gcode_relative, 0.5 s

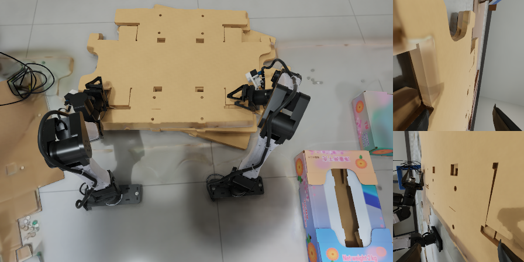R 323 -245 108, 23 84 -50, 2 -51 -86, 77. L 415 271 98, 95 -9 -30, 30 -1 95, 66. Camera -146 -32 1007, 36 -6 -93, -7 -100 4

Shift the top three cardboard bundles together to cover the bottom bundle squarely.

T1 G91 G1 X-1.1 Y3.0 Z-21.5 A0.1 B0.2 C-0.1 S77.8
T2 G91 G1 X2.3 Y0.5 Z-29.9 A0.3 B-0.1 C-0.1 S65.7
